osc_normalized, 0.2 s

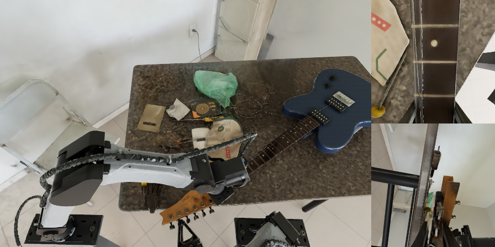R 19 -45 18, 92 39 -2, -5 18 98, 20. L 125 -164 56, 24 -32 -91, -82 -58 -1, 40. Camera -122 -57 737, 59 1 -81, 2 -100 0

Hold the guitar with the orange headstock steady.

[0.001, 0.002, 0.002, 0.000, 0.000, 0.000, 0.58, 0.000, 0.000, 0.000, 0.000, 0.000, 0.000, 0.27]
